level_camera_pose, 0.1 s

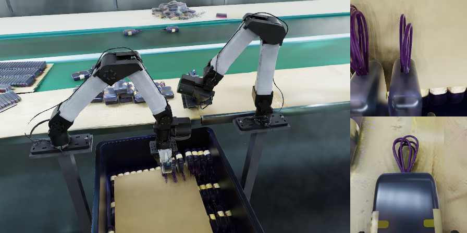R 81 674 1017, -17 71 68, 97 -1 25, 75. L -47 828 808, -4 100 4, -98 -3 -18, 32. Camera 697, 0 60 80, 100 0 0
R520669504483571568597499525075 L488707452496600504402497482032

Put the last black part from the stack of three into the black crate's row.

R521670504482571568596499526074 L489694452498600506401499483031
